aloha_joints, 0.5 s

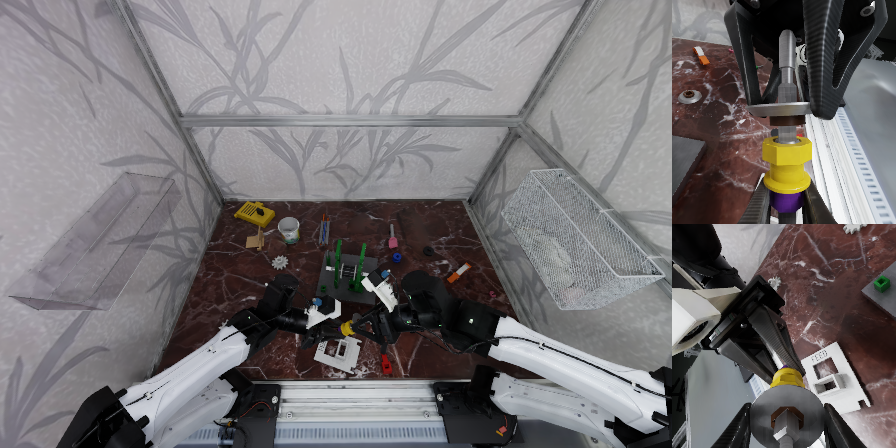R joints 53 61 44 -21 -26 30, 136 -4 205, 9 83 -56, 61 -49 -63, 50. L joints -34 59 25 -5 56 23, 131 46 162, -11 -93 -36, -98 5 17, 22. Camera -51 61 800, 64 -1 -77, -1 -100 0
[-0.587, 1.036, 0.444, -0.087, 0.974, 0.404, 0.23, 0.927, 1.068, 0.765, -0.372, -0.450, 0.525, 0.54]

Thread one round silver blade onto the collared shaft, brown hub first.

[-0.581, 1.038, 0.443, -0.126, 0.973, 0.405, 0.12, 0.936, 1.050, 0.751, -0.376, -0.431, 0.521, 0.42]
